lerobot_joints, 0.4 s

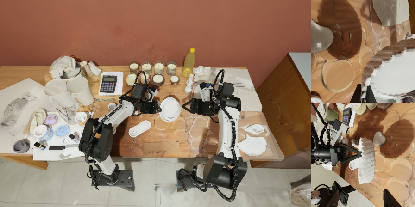R joints -14 78 75 -69 -49 -10, 293 -163 246, 37 68 -63, 23 -73 -65, 62. L joints -22 98 67 -27 36 -20, 341 -23 126, 18 -70 -69, -28 -71 65, 7. Camera -110 -14 948, 51 2 -86, 2 -100 -1
{"right_j1.pos": -13.9, "right_j2.pos": 78.2, "right_j3.pos": 75.3, "right_j4.pos": -69.5, "right_j5.pos": -48.7, "right_j6.pos": -10.4, "right_grip.pos": 66, "left_j1.pos": -22.0, "left_j2.pos": 97.8, "left_j3.pos": 67.0, "left_j4.pos": -27.5, "left_j5.pos": 35.5, "left_j6.pos": -20.2, "left_grip.pos": 8}

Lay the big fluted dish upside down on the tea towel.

{"right_j1.pos": -13.5, "right_j2.pos": 77.3, "right_j3.pos": 74.6, "right_j4.pos": -69.3, "right_j5.pos": -50.7, "right_j6.pos": -10.0, "right_grip.pos": 65, "left_j1.pos": -21.2, "left_j2.pos": 95.4, "left_j3.pos": 67.3, "left_j4.pos": -24.6, "left_j5.pos": 39.6, "left_j6.pos": -19.0, "left_grip.pos": 0}
